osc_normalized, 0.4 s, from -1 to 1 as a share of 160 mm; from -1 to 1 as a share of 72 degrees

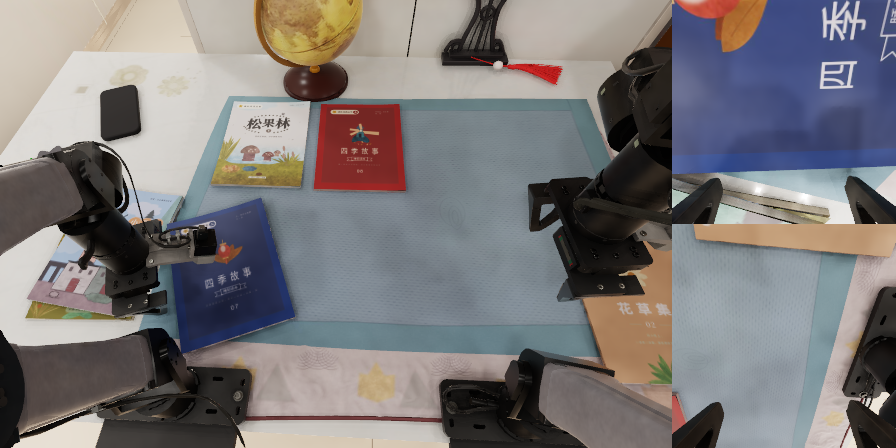R 158 -250 141, 0 0 -100, -99 -10 0, 92. L 155 298 16, -2 0 -100, -94 -35 2, 91. Camera -45 -5 545, 51 5 -86, 5 -100 -2

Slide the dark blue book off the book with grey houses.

[0.000, 0.000, 0.000, 0.000, 0.000, 0.000, -1.00, 0.049, -0.017, 0.000, 0.000, 0.000, 0.000, -1.00]
